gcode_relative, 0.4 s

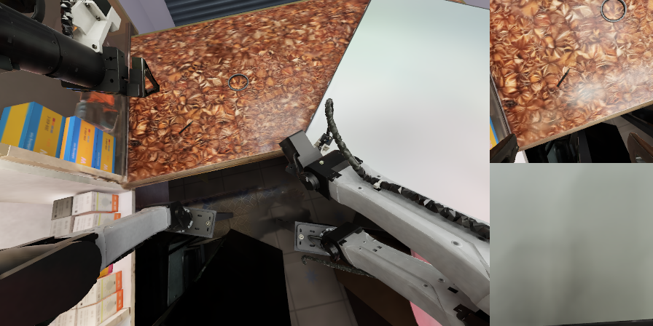R 217 -145 30, 35 -15 -92, -45 -89 -2, 0. L 273 279 306, 46 1 -89, -1 -100 -2, 93. Camera 53 1 559, 29 9 -95, 13 -99 -6

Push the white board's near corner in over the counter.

T1 G91 G1 X25.1 Y3.9 Z1.9 A0.0 B-0.7 C-1.0 S0.0
